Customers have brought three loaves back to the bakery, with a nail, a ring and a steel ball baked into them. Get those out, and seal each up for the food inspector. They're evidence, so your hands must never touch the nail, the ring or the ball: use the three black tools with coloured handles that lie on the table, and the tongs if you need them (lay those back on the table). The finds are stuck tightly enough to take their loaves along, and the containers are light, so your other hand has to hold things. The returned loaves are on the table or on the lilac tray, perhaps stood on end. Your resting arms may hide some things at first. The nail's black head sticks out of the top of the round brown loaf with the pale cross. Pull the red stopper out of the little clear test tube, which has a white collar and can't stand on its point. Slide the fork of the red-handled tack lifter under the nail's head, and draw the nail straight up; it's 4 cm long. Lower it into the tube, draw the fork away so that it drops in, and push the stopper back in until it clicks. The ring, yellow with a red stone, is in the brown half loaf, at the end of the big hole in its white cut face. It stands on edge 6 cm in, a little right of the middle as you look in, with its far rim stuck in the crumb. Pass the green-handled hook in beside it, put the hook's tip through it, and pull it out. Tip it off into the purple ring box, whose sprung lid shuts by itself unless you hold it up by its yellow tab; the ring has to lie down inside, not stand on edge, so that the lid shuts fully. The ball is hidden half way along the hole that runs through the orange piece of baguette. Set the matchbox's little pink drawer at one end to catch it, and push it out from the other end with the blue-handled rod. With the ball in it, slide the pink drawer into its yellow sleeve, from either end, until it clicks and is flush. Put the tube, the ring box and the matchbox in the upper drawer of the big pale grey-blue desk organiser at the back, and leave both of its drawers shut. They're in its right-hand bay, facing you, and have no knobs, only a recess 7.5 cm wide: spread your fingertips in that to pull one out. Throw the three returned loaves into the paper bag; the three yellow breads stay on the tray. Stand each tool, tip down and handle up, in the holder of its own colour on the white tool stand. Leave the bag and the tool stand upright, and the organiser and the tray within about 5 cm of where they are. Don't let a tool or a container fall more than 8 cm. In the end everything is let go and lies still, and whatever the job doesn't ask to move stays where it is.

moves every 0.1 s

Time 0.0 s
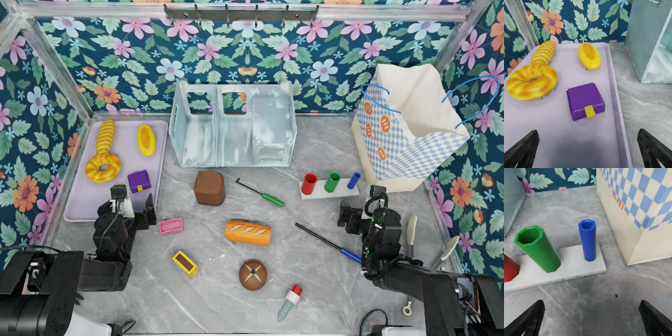C558 R575697347503550587600506492093 L414692348488532594599507511093

R499501487498488498460 L508502494494499498491
R497502473497476496460 L516504488487497497491
R495501461496466495466 L522503483482495495495
R488500457496458494486 L523505481479493495500
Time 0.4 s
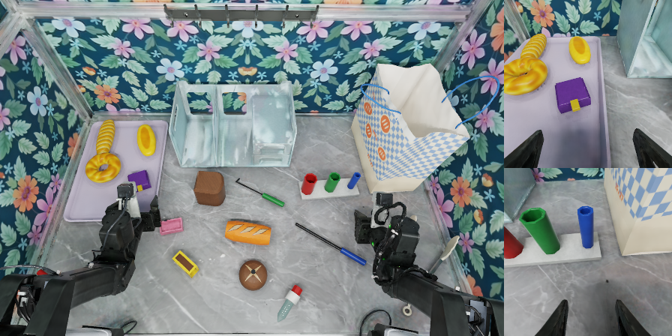C558 R578697340492552585600503507044 L421690345491539592600504508084

R480503457494454494492 L519515476474491495500
R475508454493453495500 L518524469469489495500
R474507456493455497500 L519525464466488495500
R475502459495457498500 L521522462465488496500
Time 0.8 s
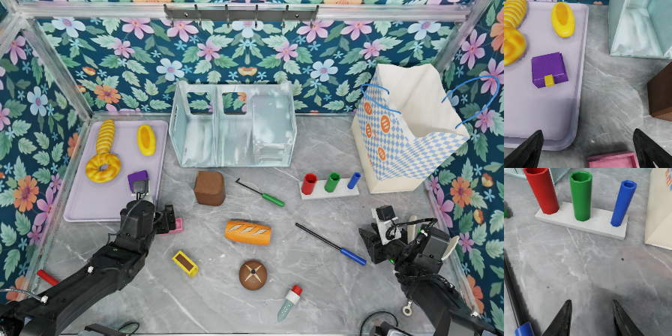C558 R577698329467559573590498543040 L432692340492561579599498511084

R476500459496459499500 L523521457462487495500
R477502457495460500500 L525522452460486496500
R477503452494460501500 L512522459468488499500
R477502448493460502500 L499520467477490501500
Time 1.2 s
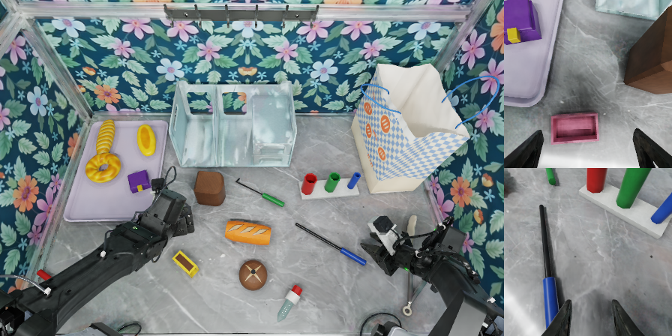C558 R576700320448566554570496572040 L443694333493582557598496518084

R478498458495470504500 L489515475486493502500
R479496469497480506500 L491509485492495502500
R481494479498489507500 L494505491495497502500
R486494486498494507500 L495503494496497502500
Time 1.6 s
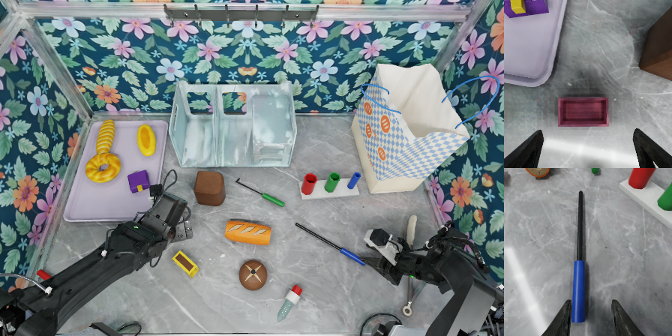C558 R574700313440568542553495585040 L441697328490586550597498523084

R489494491498497507500 L496502496497498502500
R491494493498499507500 L497500498
R492494495498500507500
R494495496498501506500 L499499501
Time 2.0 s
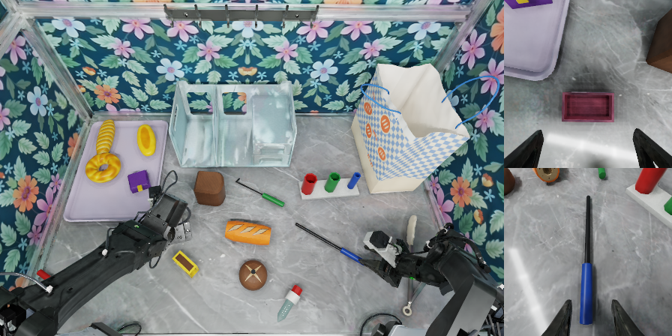C558 R572699311436566540551498586040 L441698327488587548597500524084

R496497497498501504500 L499498502
R498499498 L499498502
L499499502
hold
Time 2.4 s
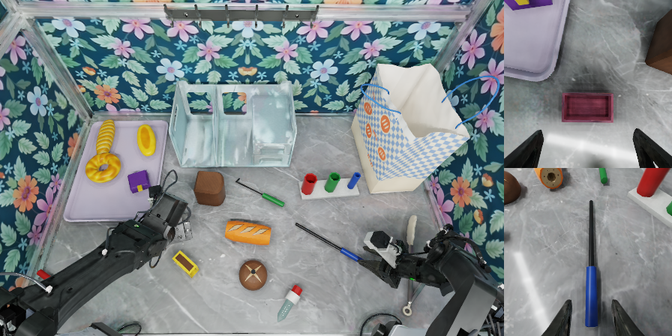C558 R571698310435565540552500586040 L441697327488587548597500524084

hold
hold
hold
hold
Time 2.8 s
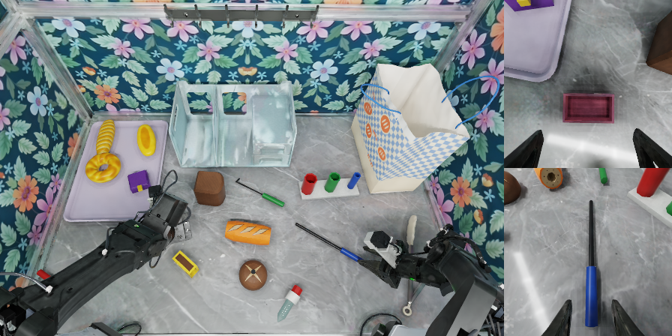C558 R571698310435565540552500585040 L440697327488587548597500524084

hold
R496508504 L500509504500502500500
R492514506 L499516507
R492514505 L499517506
R490515505 L500519504500503499500
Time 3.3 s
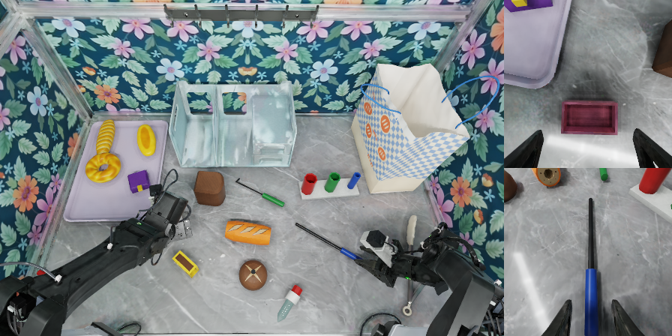C558 R570701312435565539552501585040 L440700330487587548597501525084

R492514506 L500518503500504499500
R491514506 L500518503500504499500
R493511504 L502515501500503499500
R495509505 L503513500500503498500
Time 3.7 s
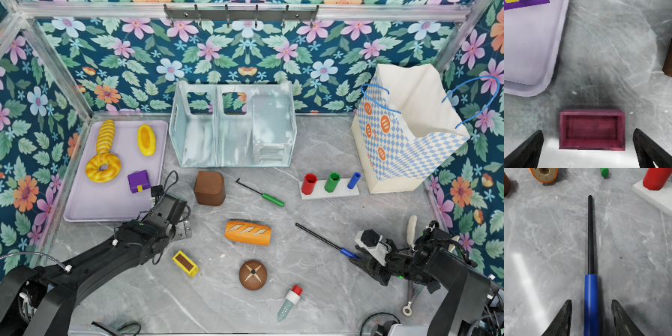C558 R568704313435565540553501585040 L439704331487586549597501524084

R495509504 L503512500500503498500
R493510503 L502513499499503498500
R492511503 L502515499498503499500
R493511503 L502515499498503498500
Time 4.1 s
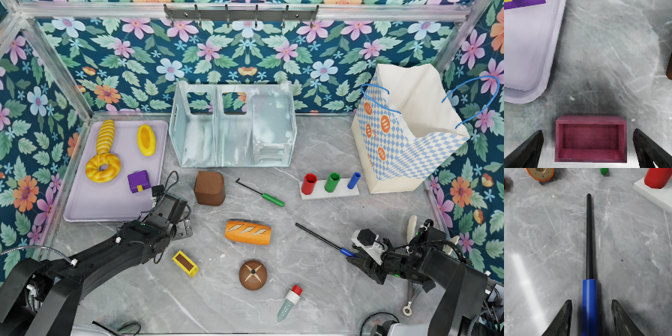C558 R566707314435565540553501585040 L439706333487586550597501523084

R495508503 L503512497498503498500
R497505502 L502509496499502498500
R498503501 L503507495499503498500
R497503499 L503507494498502498500
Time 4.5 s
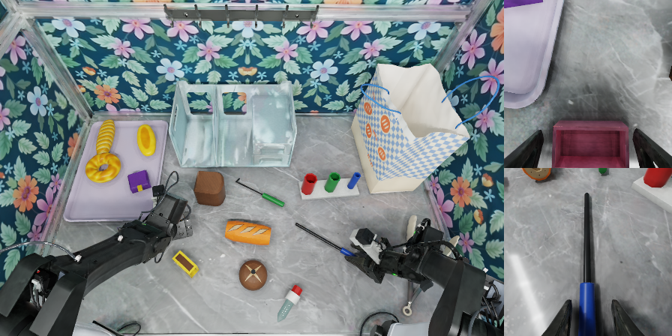C558 R566707315435564540553501585040 L439707334487585550597501523084

R497503498 L503507494498502498500
R497504498 L503506494498502498500
R498503498 L503506494498502498500
R499502499 L502504496
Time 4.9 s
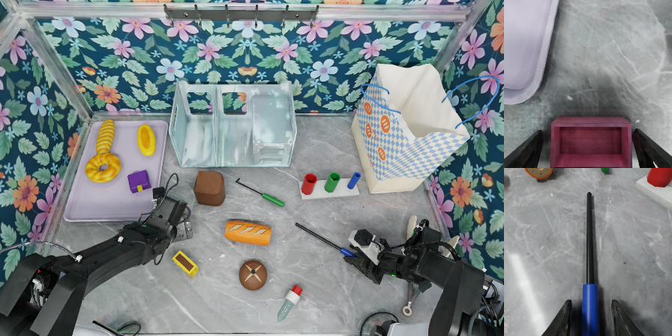C558 R565708315435564540553500585040 L439709332488586549597500522084

L502501499
hold
hold
hold
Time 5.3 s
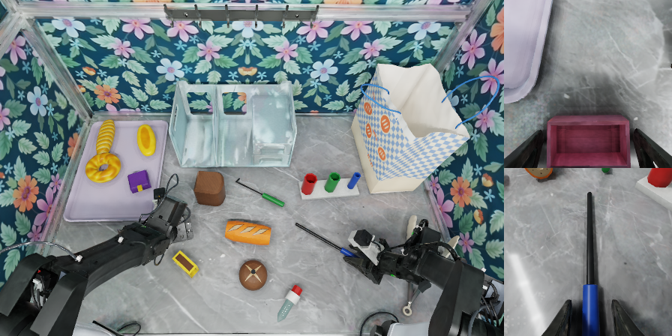C558 R565708315435564540553500585040 L439709332490587549598499521084

hold
R501500500500500500466 L499500500500500501468
R501500500500500500466 L499500500500500501468
R500500500500500500484 L499500500500500501483
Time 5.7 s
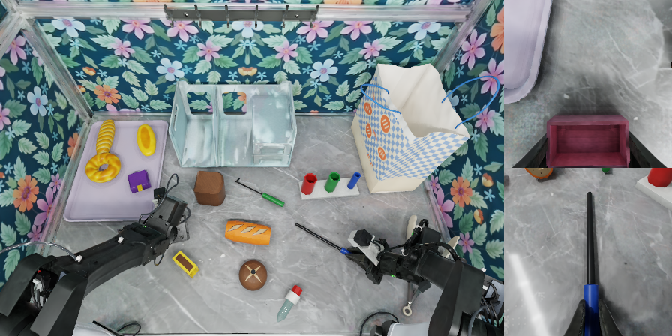C558 R565708315435564540553500585015 L439709332490587549598500521064

R500500500500500500493 L499500500500500501489
R500500500500500500493 L499500500500500500489
R500500500500500500493 L499500500500500500489
R500485500 L502489499500502500490
R500470500 L505479499500505500490
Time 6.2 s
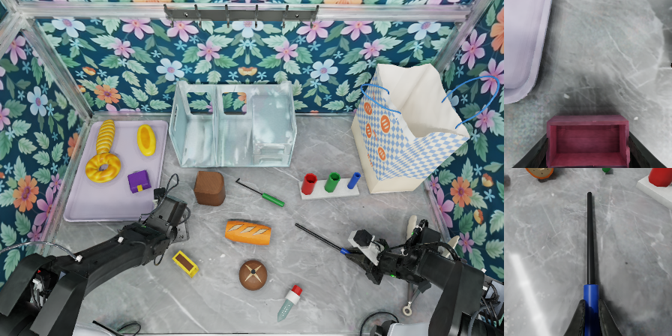C558 R565707314435565540553501585015 L439709332490587548598500520064

R501471501 L513473497500513500490
R501478503 L522470498501520500490
R499491499 L531476495501528500490
R499496498 L538484492500534500490
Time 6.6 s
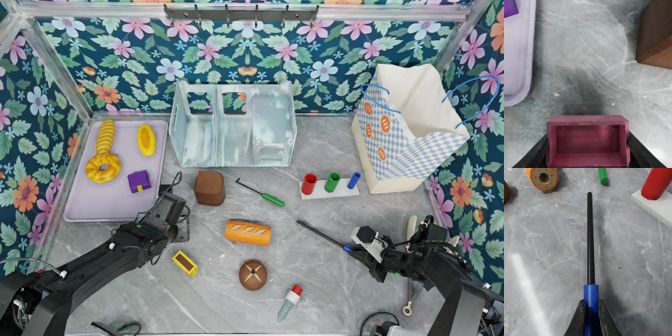C558 R565702314435565540553500585015 L444702331498586550600501503064

R500496501 L537492492500533500490
R501495502 L534496493500531499490
R501495503 L527502496501524498490
R501496504 L522507499502518498490
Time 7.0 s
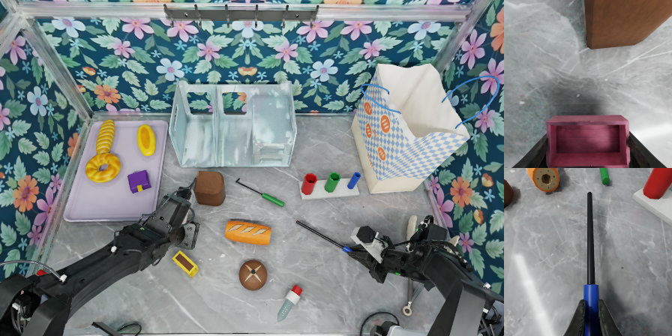C558 R565701314435565539553502585015 L452703329510587548597502476064

R500497503 L516515500502511498490
R500498502 L512520500501507498490
R500498501 L509513501502504497490
R500498501 L509503503503503497490
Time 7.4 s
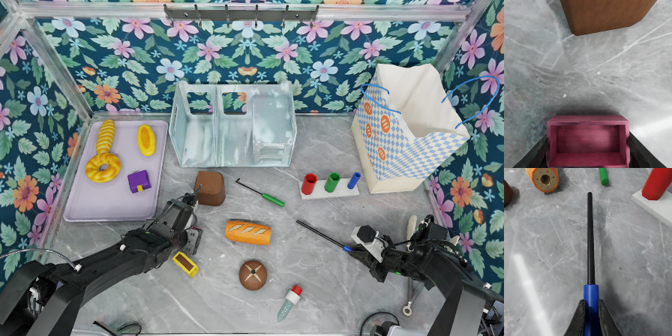C558 R565701314435565539553501585015 L453709328512588546596502471064

R500498501 L509496505503503497490
R500498501 L508497503502502497490
R500498501 L507498502501502497490
L507498502501502497490
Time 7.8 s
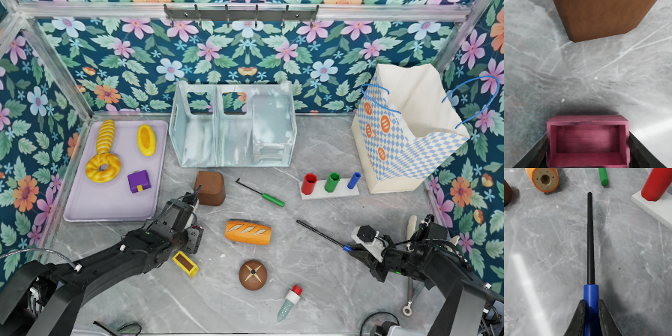C558 R565701314435565540552500585015 L454708329514587548595501470064

L506499501
L504499500
L503500500
hold
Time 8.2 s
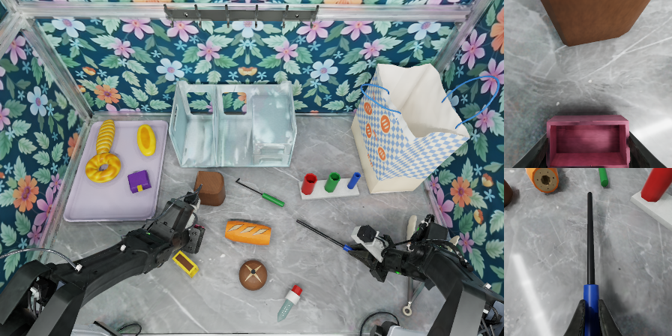C558 R565701314435565540552500585015 L455708329516586548595500469064

hold
hold
hold
hold
L499500500500500501519
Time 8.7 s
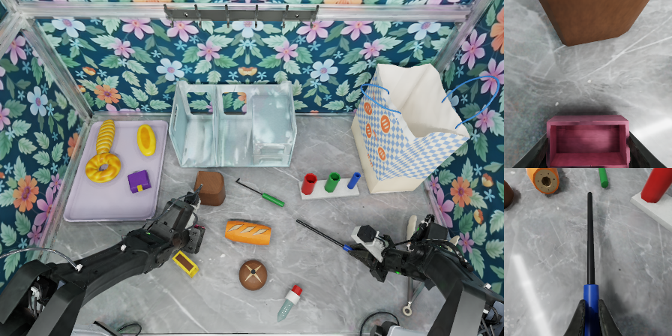C558 R565701314435565540552500585015 L455708329516586548595500468065

L499500500500500501519
L499500500500500501514
hold
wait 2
L498487495
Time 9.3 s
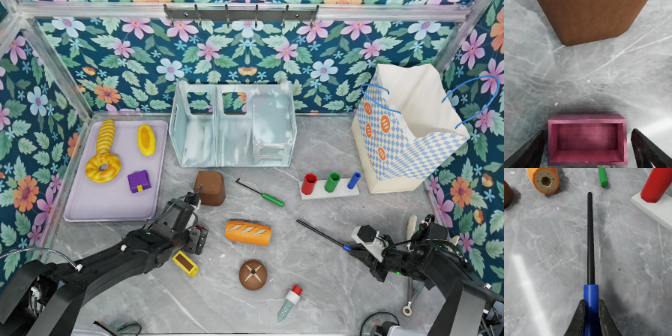C558 R565701314435565540552500585015 L455708329516586548595500468081

L497475490500501501500
L503467489499506503500
L509463491499511505500
L520471494495519510500
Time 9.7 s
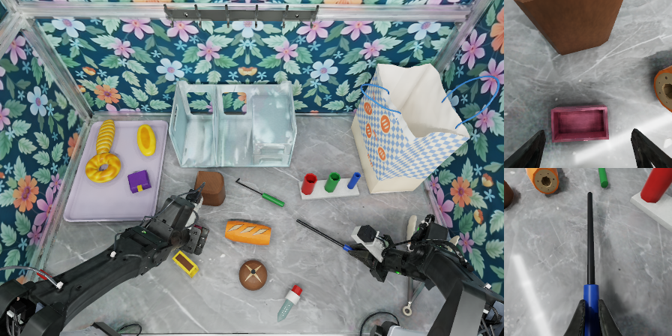C558 R565701314435565540552500585015 L458699327518586547592502461081

L525481491492526514500
L531489491490532518500
L533495490488536520500
L533497489487539520500
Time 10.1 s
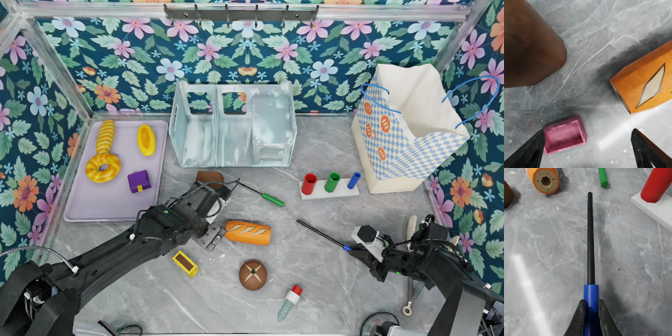C558 R565701314435565540552500585015 L471694328517592536574512434081

L533497489487540520500
L532498488487541519500
L531499487486541518500
L530501486486542517500
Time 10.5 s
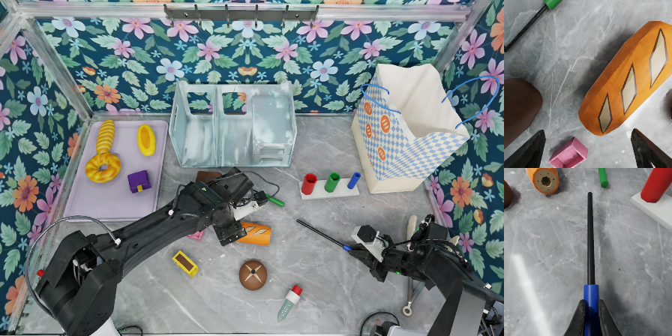C558 R565701314435565540552500585015 L485692330513597522539516409081

L529502485485542517500
L528502485485542517500
L528502484484542517500
L512501483486530513500
